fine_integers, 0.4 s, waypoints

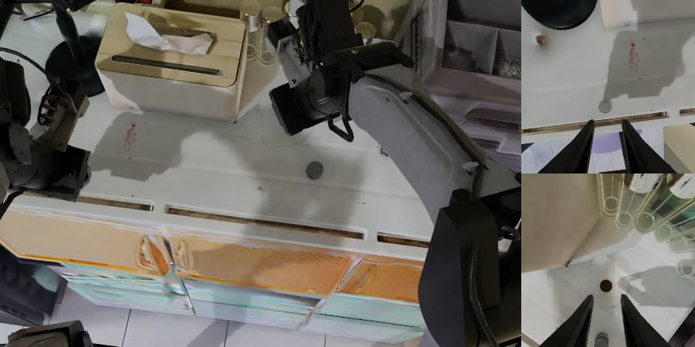R 404 -24 50, 34 24 -91, 58 -82 0, 39. L 252 274 47, 32 -6 -95, -13 -99 3, 40. Camera 2 12 706, 40 0 -92, 12 -99 6
40389,-2411,5000,-28095,-8961,-6105,3908,25230,27426,4670,30486,-1864,5061,3962

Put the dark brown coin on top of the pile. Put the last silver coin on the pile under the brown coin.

40459,-2037,3733,-28059,-9206,-5767,3965,25561,27490,3895,30597,-2105,5202,3984
